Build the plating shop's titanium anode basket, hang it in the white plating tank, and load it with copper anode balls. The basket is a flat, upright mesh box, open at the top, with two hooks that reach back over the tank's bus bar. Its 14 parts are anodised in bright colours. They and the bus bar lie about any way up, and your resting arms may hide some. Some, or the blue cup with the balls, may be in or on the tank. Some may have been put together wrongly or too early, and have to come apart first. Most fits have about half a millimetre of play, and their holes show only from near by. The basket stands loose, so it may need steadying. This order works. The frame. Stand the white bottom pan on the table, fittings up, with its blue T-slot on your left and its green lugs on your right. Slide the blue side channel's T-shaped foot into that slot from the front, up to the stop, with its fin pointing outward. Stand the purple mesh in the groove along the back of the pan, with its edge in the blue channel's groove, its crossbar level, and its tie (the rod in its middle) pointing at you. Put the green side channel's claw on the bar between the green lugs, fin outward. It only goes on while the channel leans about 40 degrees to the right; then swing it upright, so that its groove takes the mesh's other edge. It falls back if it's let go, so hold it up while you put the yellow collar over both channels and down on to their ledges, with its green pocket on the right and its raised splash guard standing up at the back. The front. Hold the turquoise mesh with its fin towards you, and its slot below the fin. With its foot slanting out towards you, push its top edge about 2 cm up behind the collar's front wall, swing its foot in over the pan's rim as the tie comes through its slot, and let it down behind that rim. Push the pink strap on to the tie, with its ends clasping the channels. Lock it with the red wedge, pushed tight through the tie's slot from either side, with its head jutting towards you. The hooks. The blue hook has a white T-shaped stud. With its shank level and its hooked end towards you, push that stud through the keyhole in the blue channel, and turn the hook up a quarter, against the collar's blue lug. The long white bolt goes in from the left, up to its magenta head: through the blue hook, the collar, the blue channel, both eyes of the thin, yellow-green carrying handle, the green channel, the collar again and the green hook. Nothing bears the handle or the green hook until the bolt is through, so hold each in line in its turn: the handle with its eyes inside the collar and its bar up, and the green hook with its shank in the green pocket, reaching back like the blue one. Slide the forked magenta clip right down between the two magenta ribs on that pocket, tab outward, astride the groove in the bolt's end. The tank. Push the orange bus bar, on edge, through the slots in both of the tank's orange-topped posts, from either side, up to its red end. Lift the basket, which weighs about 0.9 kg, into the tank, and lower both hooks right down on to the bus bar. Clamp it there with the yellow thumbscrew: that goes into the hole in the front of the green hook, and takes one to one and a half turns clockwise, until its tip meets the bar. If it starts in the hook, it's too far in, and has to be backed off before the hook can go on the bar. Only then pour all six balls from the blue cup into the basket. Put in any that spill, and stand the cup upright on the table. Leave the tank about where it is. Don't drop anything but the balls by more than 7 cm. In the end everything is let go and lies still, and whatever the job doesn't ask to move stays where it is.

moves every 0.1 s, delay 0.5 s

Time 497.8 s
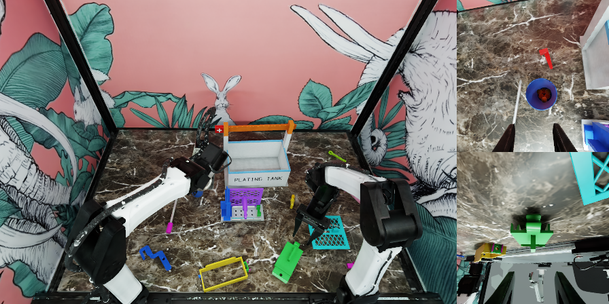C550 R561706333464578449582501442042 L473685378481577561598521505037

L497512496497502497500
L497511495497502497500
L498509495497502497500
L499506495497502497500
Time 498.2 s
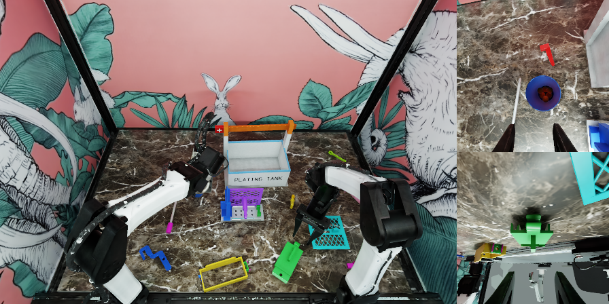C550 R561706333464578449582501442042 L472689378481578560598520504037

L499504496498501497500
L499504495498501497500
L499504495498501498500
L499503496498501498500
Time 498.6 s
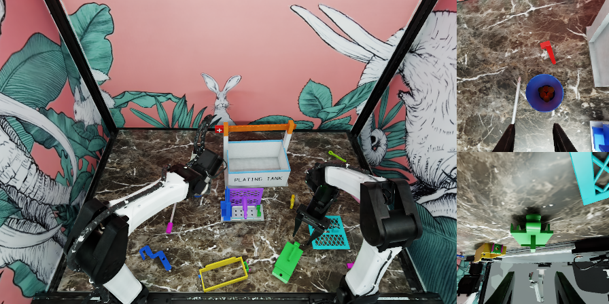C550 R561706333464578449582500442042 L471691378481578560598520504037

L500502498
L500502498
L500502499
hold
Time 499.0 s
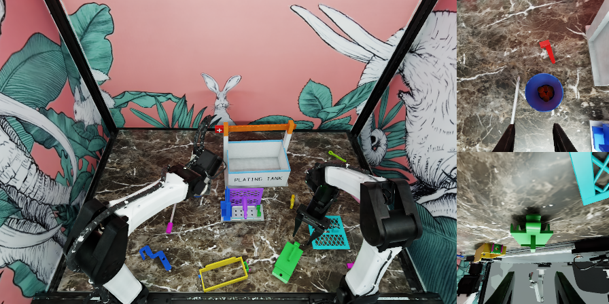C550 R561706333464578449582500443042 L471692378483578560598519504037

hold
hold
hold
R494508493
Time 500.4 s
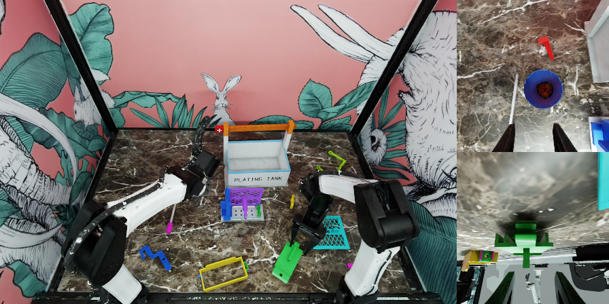C550 R559712327466577446583498445042 L471693377484580558598517503037

R491505494
R492504496
R494501498500503501500
R495500500500503501500
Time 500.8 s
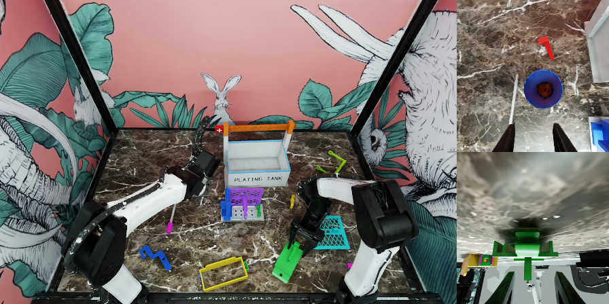C550 R558715326466578447583499444042 L471693377484580558598517503037

R495499499
R495499498
R496499498
R496499498
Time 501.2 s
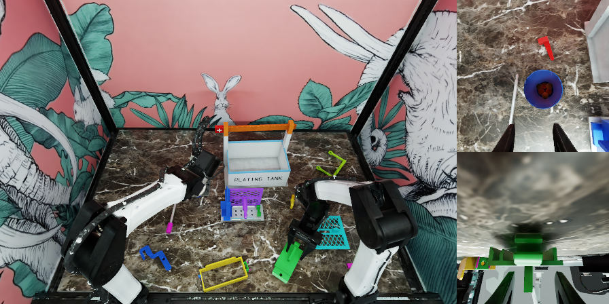C550 R556716324466578447583499445042 L471693377484580558598517503037

R497498500
R498498500
hold
hold
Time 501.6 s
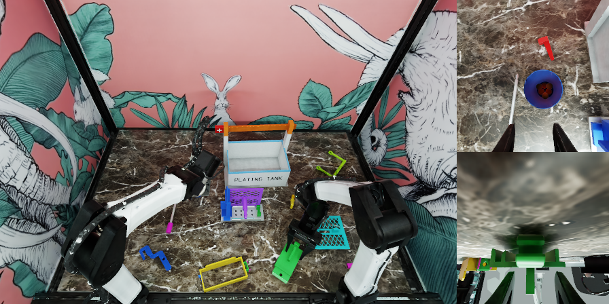C550 R556717324465578448583499444042 L471693377484580558598517503037

hold
hold
hold
hold
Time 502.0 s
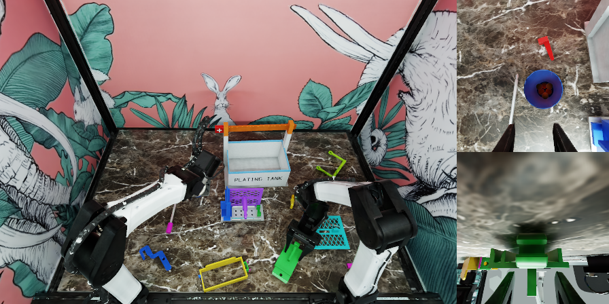C550 R555717324464577447582499443042 L471692377484580558598517503037

hold
R501500500
R501500501
R501500501500500500460
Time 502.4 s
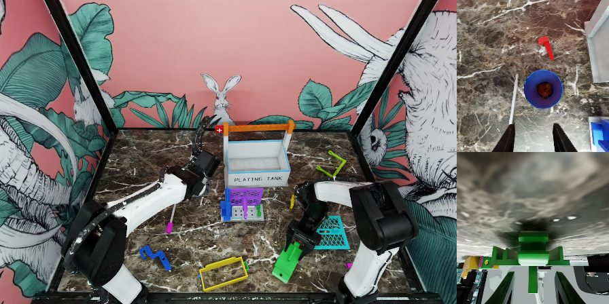C550 R555716324464577448582500443042 L471693377484580558598517503037

R501500501500500500460
R501500501500500500482
R501500501500500500495
R501500501500500500495
R501500501500500500495
hold
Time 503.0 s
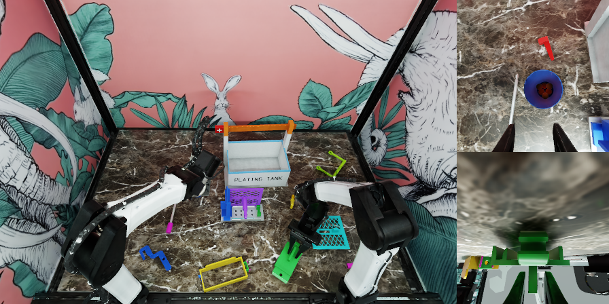C550 R555716324464577448582500443013 L471692377484580558598517503037

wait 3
L510495496503498493500
L521490492506496487500
L529485488508494481500
L536481487510493477500
L536481488510492474500
L536483488510491473500
L536483488510491473500
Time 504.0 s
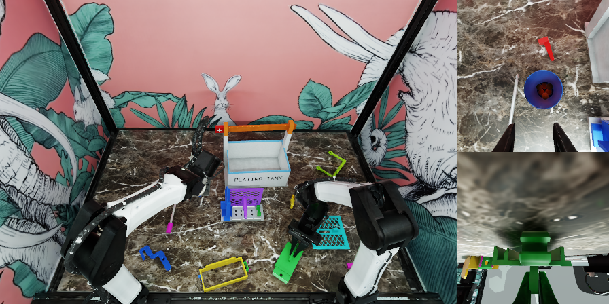C550 R555716324464577448582500443007 L471692376485579559599516504037

L537482488510491473500
L536480490510490473500
L534479491511490473500
L534478491511490473500
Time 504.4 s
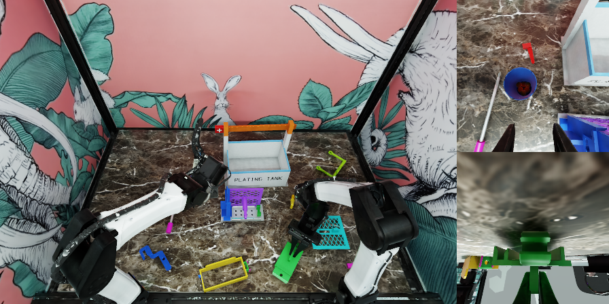C550 R555716324464577448582500443007 L481687372496575566600497509037

L533478490511490473500
L532477491511490473500
L531477492510490474500
L530477492510490474500
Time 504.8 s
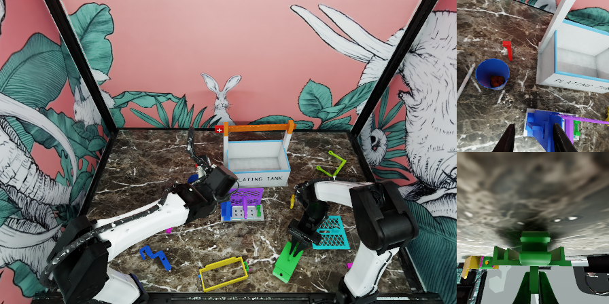C550 R555716324464578448582500443007 L492684368508568573595473514037

L530477493510490474500
L531480492510490474500
L532483492510490475500
L532485491510491475500
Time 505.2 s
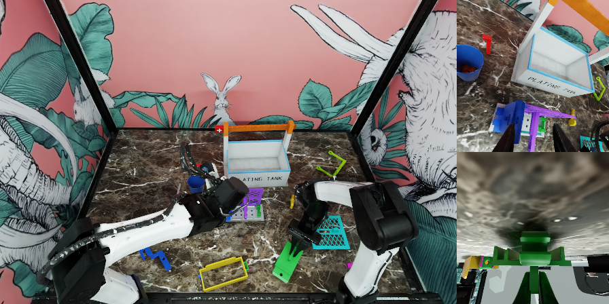C550 R555716324464578448582500443007 L502679364517558580585451517037

L532484490510491475500
L531482490510490474500
L532481489510490473500
R500497499 L522484494507493479500
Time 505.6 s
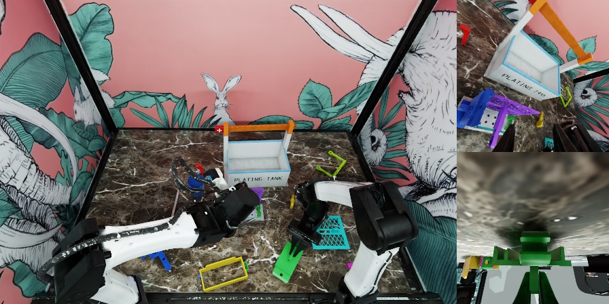C550 R555716324464578448582500443007 L511672360523544587570430517037

R500493500 L514484499505495485500
R500490500 L507484502503497489500
R500488500 L506488502502498493500
R500487500 L507491501501500495500
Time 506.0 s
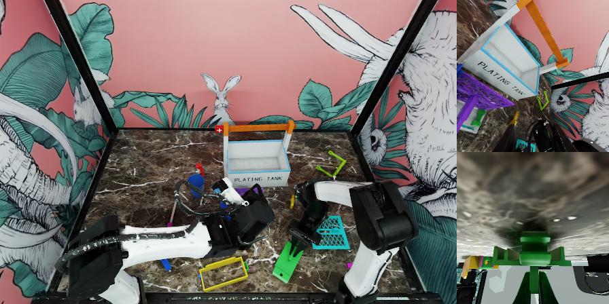C550 R555716324464577448582500443007 L521669356524530592552416514037

R500485500 L507493500500500496500
R496477506502503501494 L507495500
R493469511503507501494 L505499499
R487468521502514502494 L503502499
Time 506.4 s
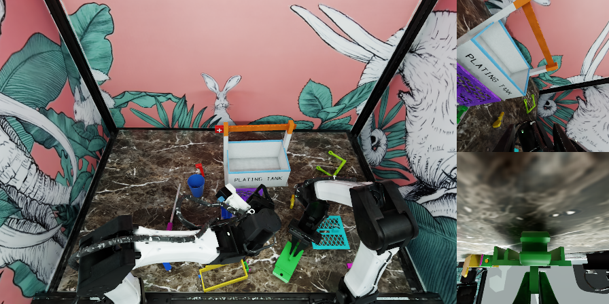C550 R555715324464577447582499443007 L524667355522523595541410512037

R482469527501521504494 L501503498
R478472532498526505494 L501502499
R476473534497528506494
R475472536496528508494
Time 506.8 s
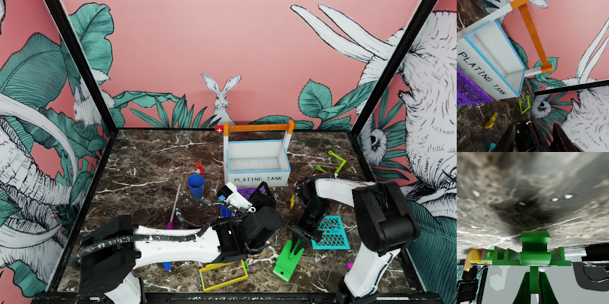C550 R555711325464577447582499443007 L525665356522521595537408512037

R475471537496528509494
R480479528497521508494
R481478529496520509494
R480475533496521510494
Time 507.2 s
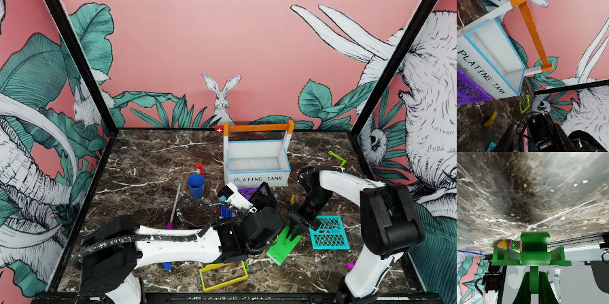C550 R551704334455578456571502429007 L526665355522521595537408512037

R483478530497518510494
R483474532497518511494
R483471533496519512494
R484474530497516511494
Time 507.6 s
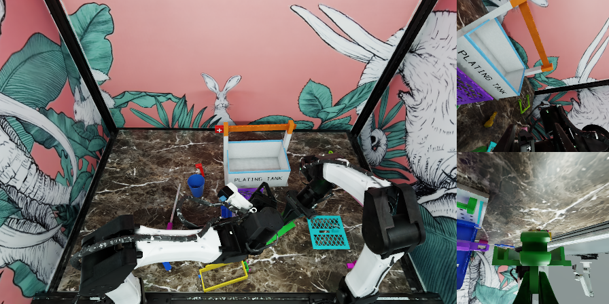C550 R546697343442574466553502415007 L526665355522521595537408512037

R484470532497516513494
R484466533495517514494
R486469530496515514494
R487465530496515515494
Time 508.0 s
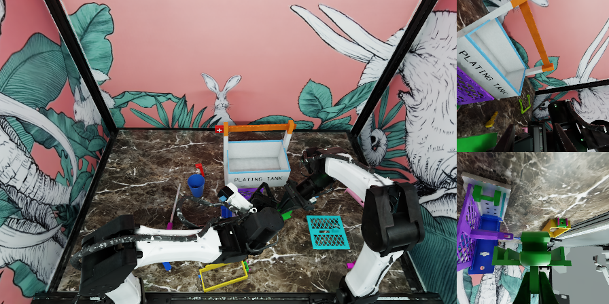C550 R543691350433569473537500407007 L525665355522522595538408512037

R488465527495513515494
R488464528496512515494
R489466524497510514494
R491470519497508513494
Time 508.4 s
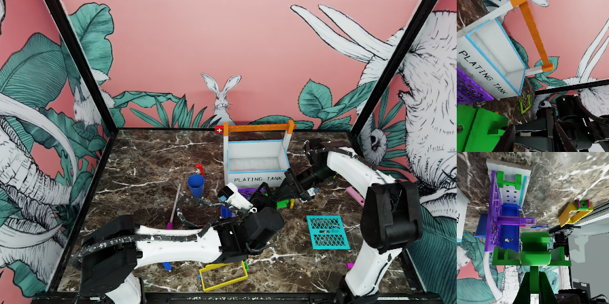C550 R540684358425563481522497403007 L525665355522522595538408512037

R492473517498507512494
R493476516499506511494
R493478514500505510494
R494479513501504509494
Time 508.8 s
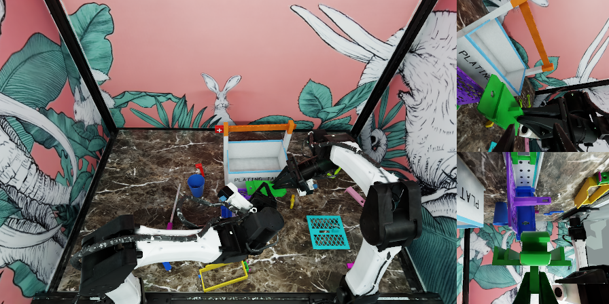C550 R539677365417555487510492401007 L525665355522522595538408512037

R494479513502503509494
R494480513503503509494
R494480512503503509494
R495483510503502508494
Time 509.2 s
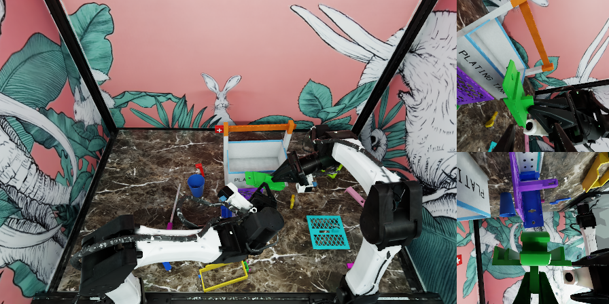C550 R538672368414549490503486401007 L526665355522522595538408512037

R495484509504501507494
R495485508505500507494
R495487507505500506494
R496488507505500506494
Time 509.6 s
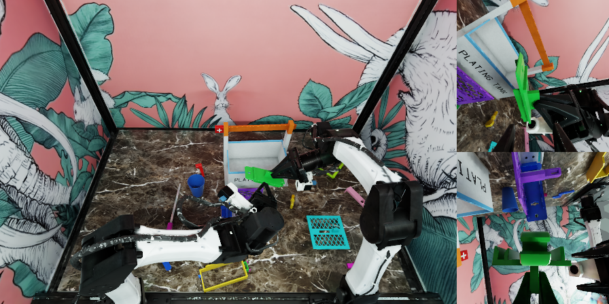C550 R537669369412547492500484401007 L526665355522522595538408512037

R496488507505500506494
R496489506504500505494
R497492505504500504494
R498496502502500502494
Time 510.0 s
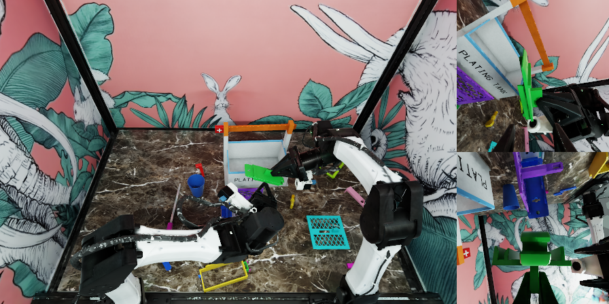C550 R537668370411546493499483401007 L526665355522522595538408512037

R499498501
hold
hold
hold
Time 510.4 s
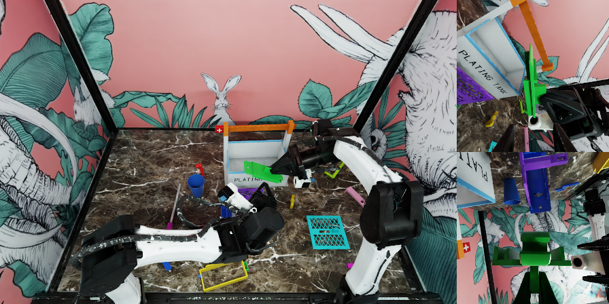C550 R536666371410542494499485401007 L526665355522522595538408512037

L503503511500501500495
L505506519500501499495
L507507525
L505504524
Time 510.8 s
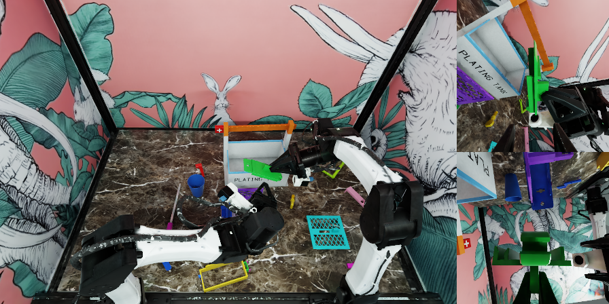C550 R536665372409541495500487401007 L526665355522522595538408512037

L505499519501501497500
L505496515502501496500
L504495514502501497500
L502496511
L501496511
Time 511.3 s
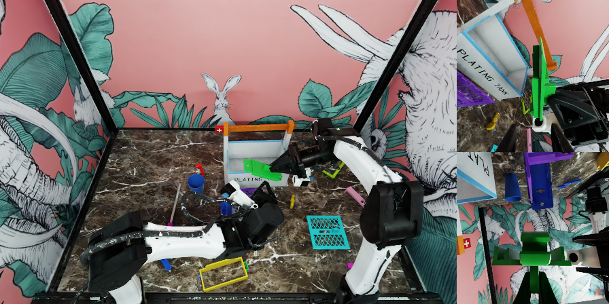C550 R536665372409541495500487401007 L527669360523523595539409513033

L501496511
L501497513
L501497513
L500497511
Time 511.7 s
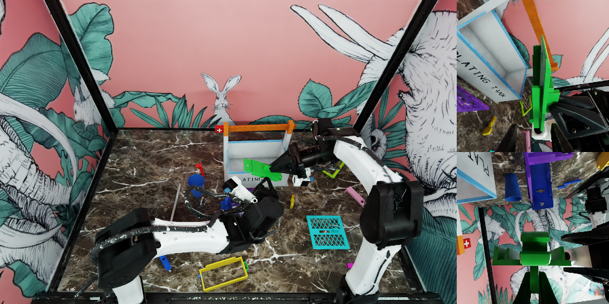C550 R536665372409541495500487401007 L529670364524523594538408513033

L500496508
L500495505
L499495505
L499495505
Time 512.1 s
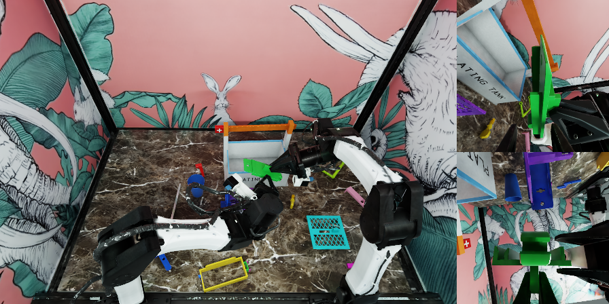C550 R536665372409541495500486401007 L530670366524523594538408513033

L498496504
L498496504
L499498502
hold
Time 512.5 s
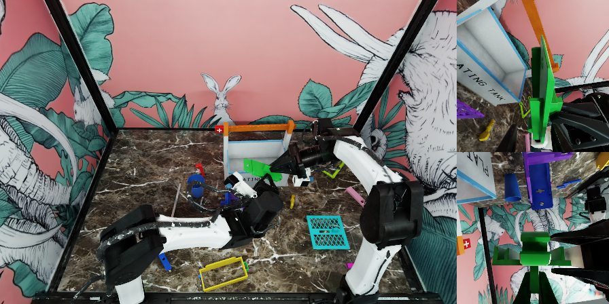C550 R536665372409541495500486401007 L530670367525523594538408512033

hold
hold
hold
hold
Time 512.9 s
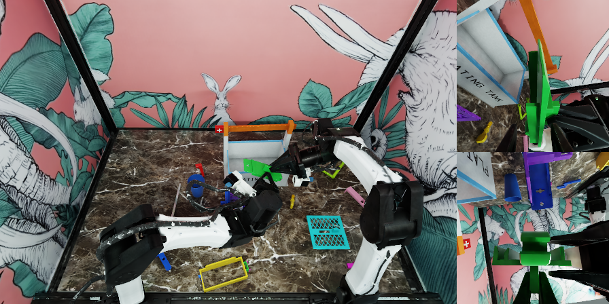C550 R536665372409541495500486401007 L530669368524522594537408512033

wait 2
L500502500499500500466
L500502500499500500466
L500501500500500500487
L500501500500500500487
L500501500500500500487
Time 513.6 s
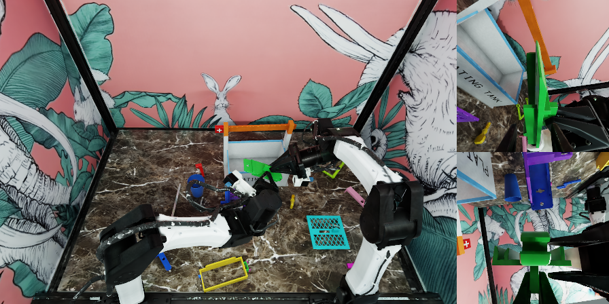C550 R536666372409541495499486401007 L530669368525521595536408511033

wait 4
R501500500500500500515
R500500500500500500515
R500500500500500500513
hold
hold
hold
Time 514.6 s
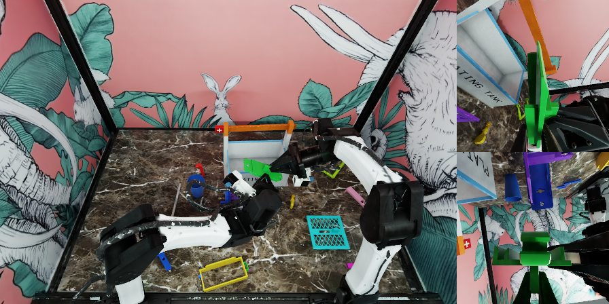C550 R536665372409541495499486401008 L530669368524521595536408512013

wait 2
R508497500
R515494500
R519493501
R515499500
R511504498497499500500
R509507498496498500500
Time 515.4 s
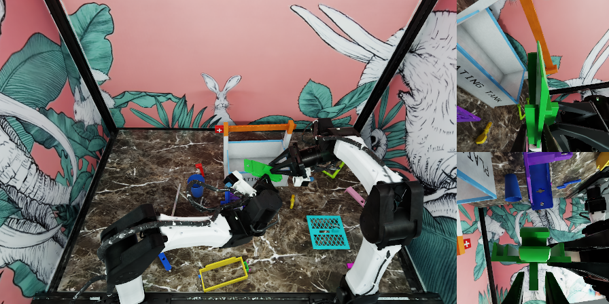C550 R536665372409541495499486401021 L530670368524522594537408512013

R509506500496499500500
R510505502497499501500
R510505501496499501500
R509505500496499501500
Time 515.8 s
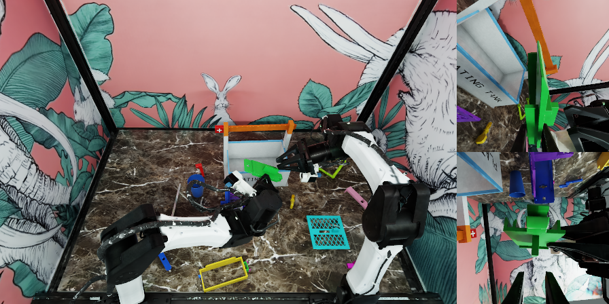C550 R541661372409541497498490401021 L530670368524522594537408512013

R508505500496499501500
R505506499496500501500
R503507500496500501500
R501508501496500500500
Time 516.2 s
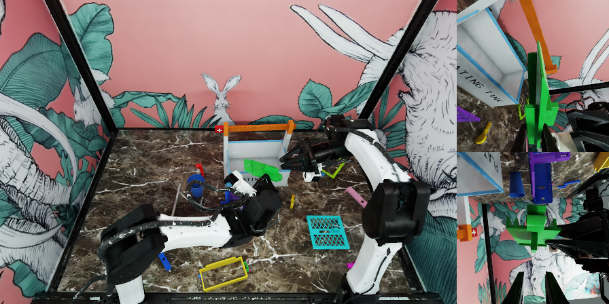C550 R544660373409541497499491400021 L530670368524522594537408512013

R501508501496500500500
R501508501496500500500
R501508501496500501500
R501507501497500500500
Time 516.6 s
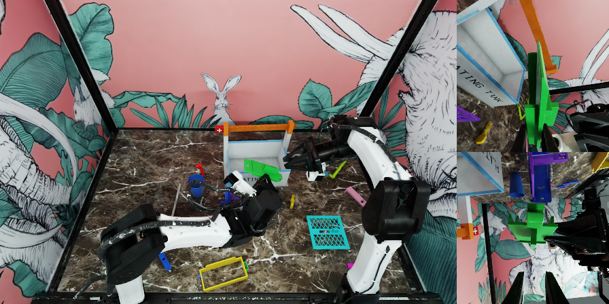C550 R546659372409541496500491400021 L530670368524522594537408512013

R501506501
R500503500
hold
hold
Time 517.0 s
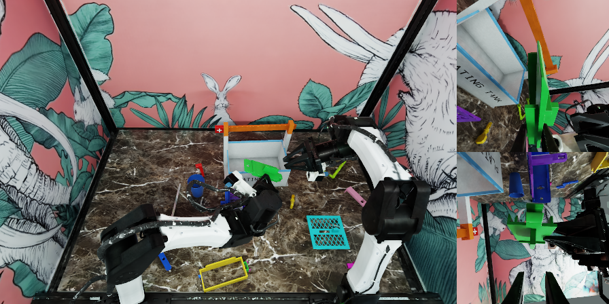C550 R546659372409541496500490401021 L530670368524522594537408512013

R506504498506498497500 L504505501500499508490
R513506497512497493500 L509511502500499516490
R519508495517496489500 L513517503499498523490
R522507493521495486500 L516522503499498528490
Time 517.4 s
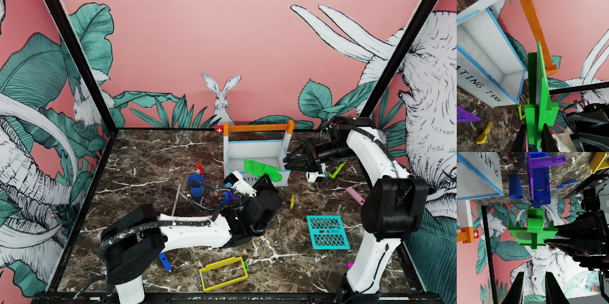C550 R546661373409541495500488401021 L530670368524522594537408512013

R522503491524493484500 L516528501499498531490
R523499491526492484500 L513530499499499533490
R524499491527491483500 L511529499499498533490
R525502492526491482500 L509527499499498533490
R526503493525491481500 L509526498500498533490
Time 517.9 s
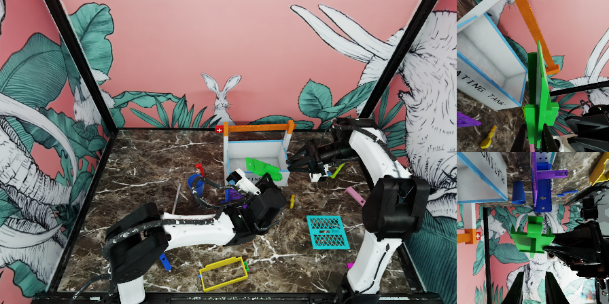C550 R550664373411546497501496400021 L532670370521523595546412511013

R527503493525490481500 L508527497500499534490
R528502494524490481500 L506527496500499535490
R529502494524489480500 L505526496500499535490
R529502494523489479500 L504525496500499535490
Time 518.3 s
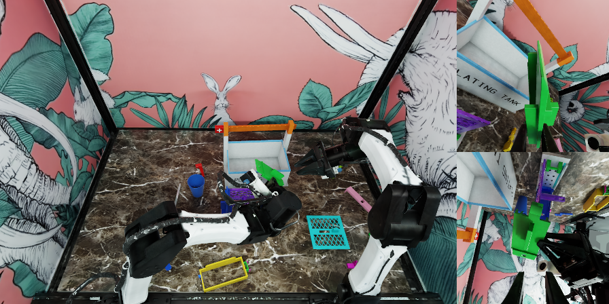C550 R557665370419558502509515401021 L537677370515529595568427511013

R530501494523489479500 L503524495500499535490
R531500494522488478500 L502524495501499535490
R532500495522488477500 L501524494501500536490
R532500495521487477500 L501524493501500536490
